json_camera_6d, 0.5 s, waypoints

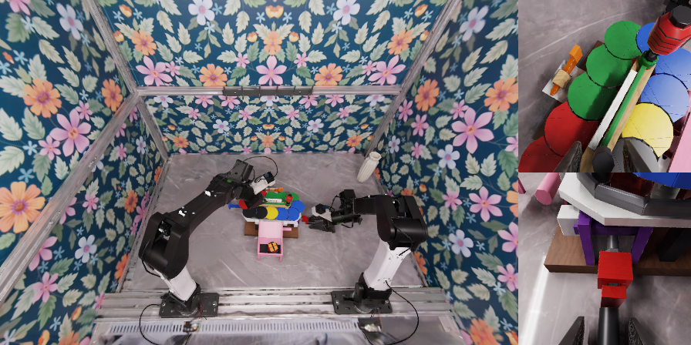R 232 223 930, -85 30 44, 6 -76 65, 36. L 11 105 856, 57 28 77, 44 69 -57, 35. Camera 883, 0 -64 -77
{"right": {"position": [0.232, 0.223, 0.930], "rotation": [-0.528, -0.574, -0.625, 0.060, -0.760, 0.647], "gripper": 0.036}, "left": {"position": [0.011, 0.105, 0.856], "rotation": [0.698, -0.663, -0.270, 0.437, 0.693, -0.572], "gripper": 0.035}}

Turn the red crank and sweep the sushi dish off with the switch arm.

{"right": {"position": [0.249, 0.215, 0.921], "rotation": [-0.535, -0.561, -0.632, 0.055, -0.769, 0.637], "gripper": 0.036}, "left": {"position": [0.001, 0.099, 0.840], "rotation": [0.697, -0.663, -0.272, 0.438, 0.695, -0.571], "gripper": 0.036}}
